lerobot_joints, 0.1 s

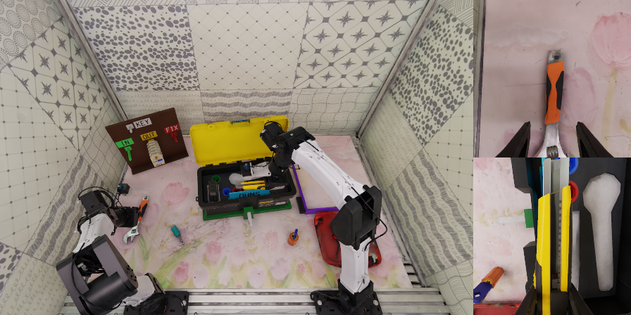R joints 31 115 117 -83 -11 -63, 339 -66 186, 3 24 -97, 100 7 5, 30. L joints 37 79 43 -26 19 35, 281 443 73, 55 -2 -84, -4 -100 0, 48. Camera -107 29 895, 62 2 -78, 0 -100 -2
{"right_j1.pos": 30.8, "right_j2.pos": 114.8, "right_j3.pos": 116.6, "right_j4.pos": -82.5, "right_j5.pos": -10.5, "right_j6.pos": -63.2, "right_grip.pos": 32, "left_j1.pos": 37.0, "left_j2.pos": 79.4, "left_j3.pos": 42.6, "left_j4.pos": -25.7, "left_j5.pos": 19.2, "left_j6.pos": 34.8, "left_grip.pos": 52}

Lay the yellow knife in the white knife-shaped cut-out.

{"right_j1.pos": 25.5, "right_j2.pos": 118.5, "right_j3.pos": 120.9, "right_j4.pos": -83.9, "right_j5.pos": -12.3, "right_j6.pos": -70.9, "right_grip.pos": 0, "left_j1.pos": 37.0, "left_j2.pos": 79.4, "left_j3.pos": 42.6, "left_j4.pos": -25.7, "left_j5.pos": 19.2, "left_j6.pos": 34.8, "left_grip.pos": 52}
